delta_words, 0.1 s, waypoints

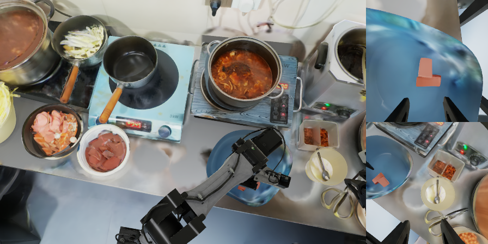R 449 765 105, -23 83 51, 91 0 41, 44. L 209 914 130, 27 96 -12, -37 -1 -93, 47. Camera 1018, 0 95 32, 100 0 0

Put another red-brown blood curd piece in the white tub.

R up 1 away 1 tipaway 0 close 1 L right 23 down 5 near 6 tipnear 1 tipright 2 open 1
